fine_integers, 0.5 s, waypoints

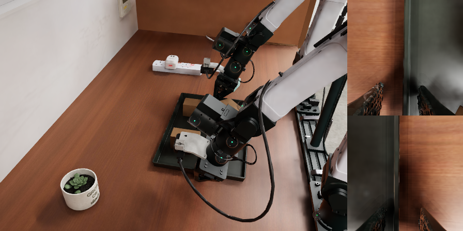R 285 -198 19, 40 19 -90, -1 -98 -21, 31. L 289 162 18, 39 -20 -90, -4 -98 20, 32. Camera 242 695 571, 17 -79 -58, -98 -21 0
28539,-19803,1856,-28720,835,-6018,3109,28935,16217,1777,28782,3,5905,3154

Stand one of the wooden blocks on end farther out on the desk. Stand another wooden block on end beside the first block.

30072,-17757,8676,-29370,553,-4038,4240,27840,13923,9162,29674,4228,3410,4603
